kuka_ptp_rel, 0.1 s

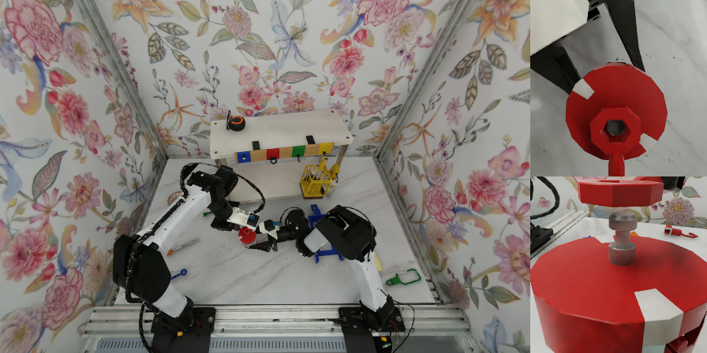R joints 40 126 47 70 -59 -10, 246 88 79, -15 99 -8, 99 15 4, 51. L joints -24 93 83 -77 18 85, 252 137 168, -7 -30 -95, -94 33 -4, 7. Camera -110 31 878, 64 1 -77, 0 -100 -1

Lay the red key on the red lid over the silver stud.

R: GRIP(11.2)
L: PTP_REL {A1 0.23, A2 0.11, A3 0.10, A4 -0.07, A5 0.01, A6 0.24}
L: GRIP(0.0)
